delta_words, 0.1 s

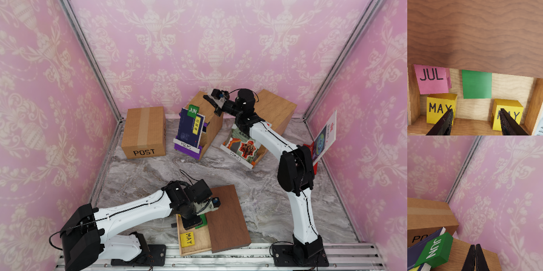R 10 558 675, -86 -3 52, 46 -51 73, 0. L -35 800 241, 18 98 6, 30 0 -95, 55. Camera 885, 0 77 63, 100 0 0

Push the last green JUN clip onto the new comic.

L right 1 down 21 near 1 ccw 1 open 1
